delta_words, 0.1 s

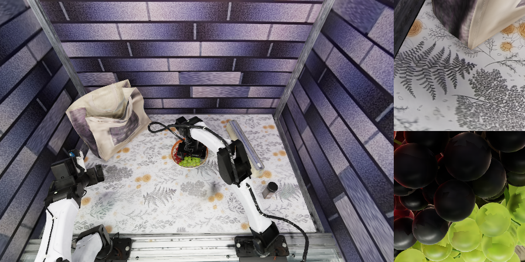R -15 809 516, 0 100 -1, 99 0 -15, 90. L -446 720 383, -24 68 70, 94 0 33, 94. Camera 870, 1 76 65, 100 -1 0

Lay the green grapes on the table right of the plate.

R down 8 away 5 ccw 1 tipleft 1 open 1 L right 0
